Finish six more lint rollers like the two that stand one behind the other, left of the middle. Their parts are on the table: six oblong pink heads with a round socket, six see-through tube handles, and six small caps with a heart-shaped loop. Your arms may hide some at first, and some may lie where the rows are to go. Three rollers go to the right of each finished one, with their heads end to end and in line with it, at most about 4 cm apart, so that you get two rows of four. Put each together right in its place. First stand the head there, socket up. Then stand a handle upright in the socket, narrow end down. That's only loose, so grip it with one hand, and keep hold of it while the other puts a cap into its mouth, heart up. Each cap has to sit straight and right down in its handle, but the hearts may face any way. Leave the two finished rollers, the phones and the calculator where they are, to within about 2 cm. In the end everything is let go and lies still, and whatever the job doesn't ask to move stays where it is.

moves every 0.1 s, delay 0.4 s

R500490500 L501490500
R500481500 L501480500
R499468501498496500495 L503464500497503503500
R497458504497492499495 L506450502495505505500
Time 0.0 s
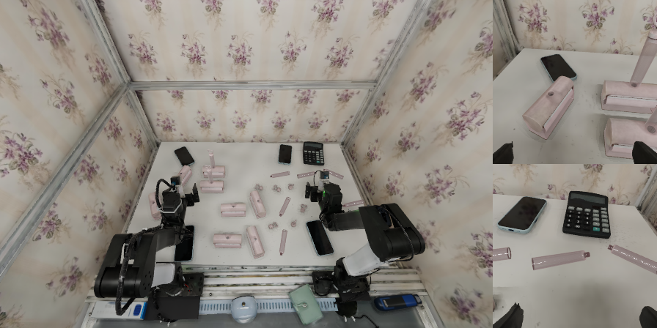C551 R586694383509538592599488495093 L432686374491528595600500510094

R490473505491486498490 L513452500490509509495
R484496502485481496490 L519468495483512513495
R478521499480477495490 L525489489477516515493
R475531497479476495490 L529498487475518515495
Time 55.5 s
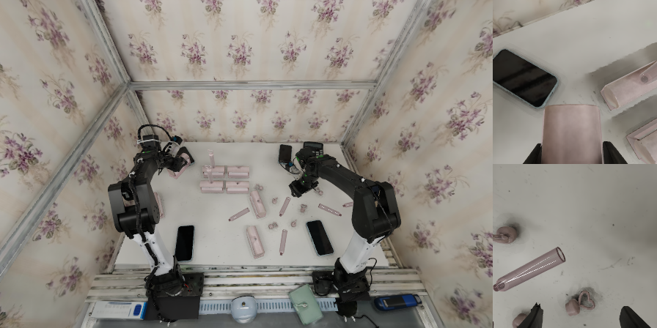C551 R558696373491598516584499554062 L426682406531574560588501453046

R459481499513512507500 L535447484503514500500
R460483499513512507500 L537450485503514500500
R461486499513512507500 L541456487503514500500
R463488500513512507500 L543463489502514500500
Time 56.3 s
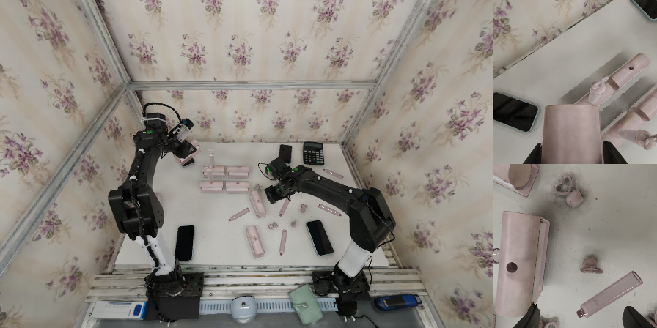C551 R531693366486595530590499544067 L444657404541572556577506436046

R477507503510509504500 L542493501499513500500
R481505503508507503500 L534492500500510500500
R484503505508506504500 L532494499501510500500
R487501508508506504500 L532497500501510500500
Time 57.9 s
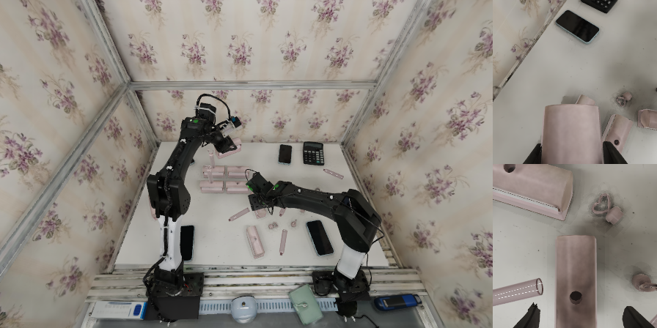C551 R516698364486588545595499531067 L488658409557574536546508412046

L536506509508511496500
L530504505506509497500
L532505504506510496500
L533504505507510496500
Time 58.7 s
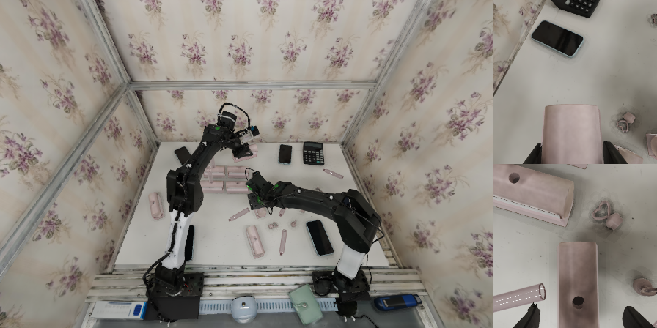C551 R515697364485587547595500530067 L507671411561573530532511406046

L535511504507511496500
L528507502506510496500
L527511499506511496500
L525512498506511497500
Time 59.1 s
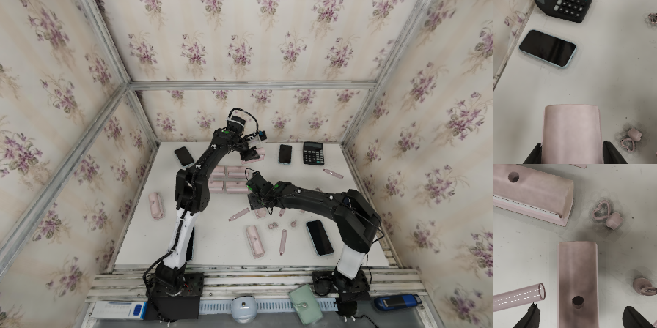C551 R515697364486587547595499530067 L516678413564572527525514404046

L526515500507512497500
L520512499505510497500
L515512496505510497500
L510506496506509497500
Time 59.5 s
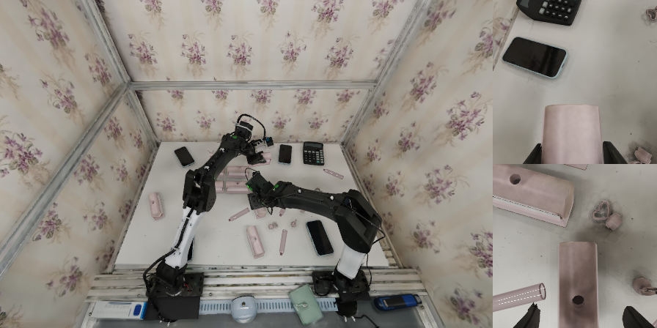C551 R515697364485587547595500530067 L524685413566571524518516403046

L508506496506509497500
L507504495505508498500
L508499495505507497500
L506499494504507498500
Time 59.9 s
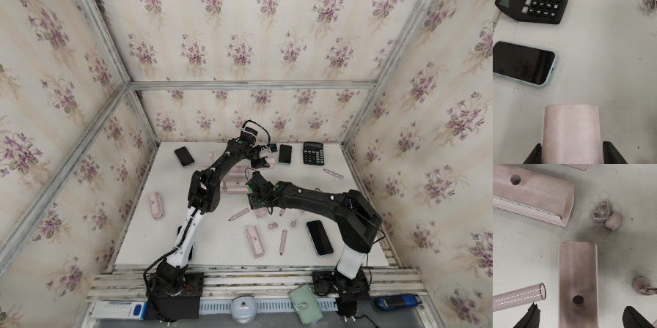C551 R515697364485587547595500530067 L529694412567571520511518402046

L504500493503506498500
L503497494503506498500
L501498494502506498500
L501495494503506497500
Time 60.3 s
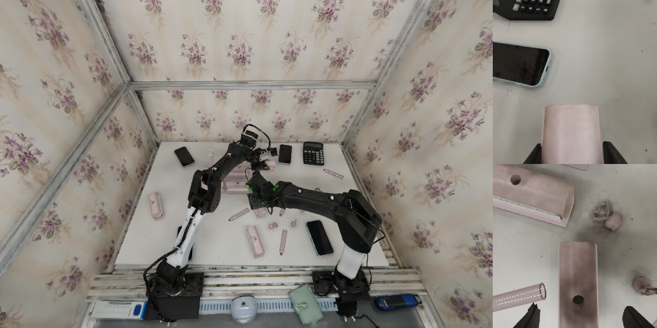C551 R515697364485587547595500530067 L530699412567572520506521402046

L501495494503506497500
L501494494502505497500
L502485497503504497500
L503481499504504496500
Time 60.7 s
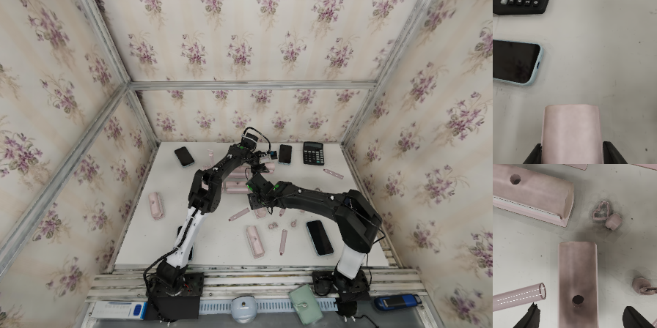C551 R515697364485587547595500530067 L530702411567572518503521402046

L503481498503503496500
L503481498503503496500
L503482498502503496500
L502482497502503497500
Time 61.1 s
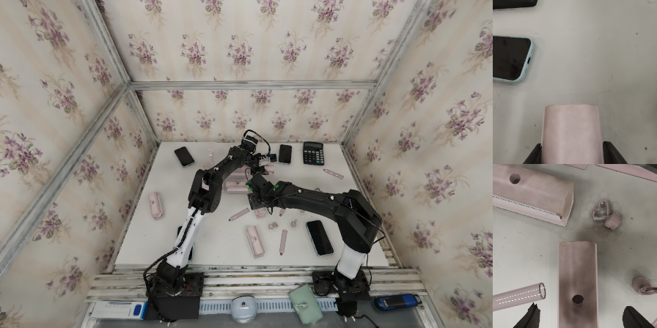C551 R515697364485587547595500530067 L529705410566573517502521402046

L501483498502502497500
L500484499502501498500
L500487500
L500493501
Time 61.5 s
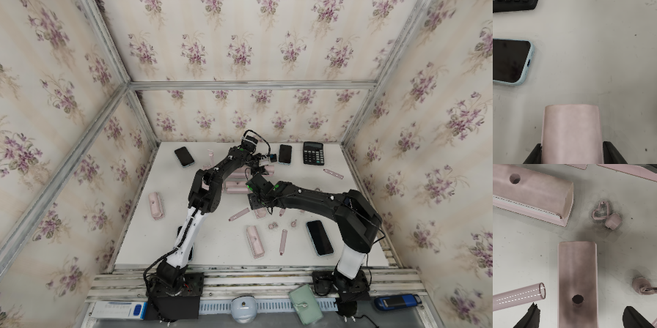C551 R515697364485587547595500530067 L530705409567572516500521402046

hold
L499503501
L499503501
L500503501
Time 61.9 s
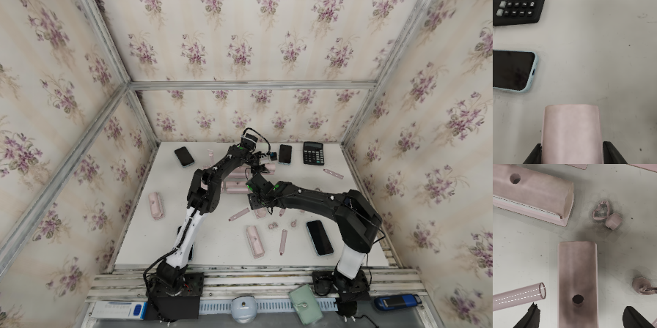C551 R515697364485587547595500530067 L530700409569570516499523403046

L500503501
L500503501
L499503501
L499503501
L500503501
L500503500
L500503500
L499505500
L499505500
L499512501
L498518503498499503500
